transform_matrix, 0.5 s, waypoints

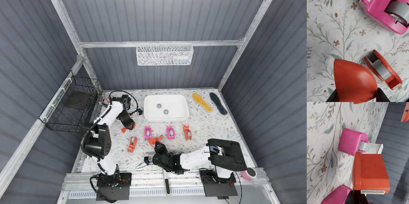R 186 44 82, 85 32 -42, 33 29 90, 9. L 298 229 118, -8 -13 -99, -84 -52 13, 46. Camera -121 66 886, 63 0 -77, -2 -100 -1
right matrix: -0.407 0.330 0.852 0.186 0.902 0.291 0.318 0.044 -0.142 0.898 -0.416 0.082; gripper: 0.009
left matrix: 0.531 -0.844 -0.075 0.298 -0.844 -0.520 -0.129 0.229 0.070 0.132 -0.989 0.118; gripper: 0.046

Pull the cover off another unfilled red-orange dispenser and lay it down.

right matrix: -0.401 0.329 0.855 0.186 0.905 0.288 0.314 0.044 -0.143 0.900 -0.413 0.082; gripper: 0.000
left matrix: 0.510 -0.860 0.000 0.321 -0.860 -0.510 -0.003 0.267 0.003 0.001 -1.000 0.053; gripper: 0.001
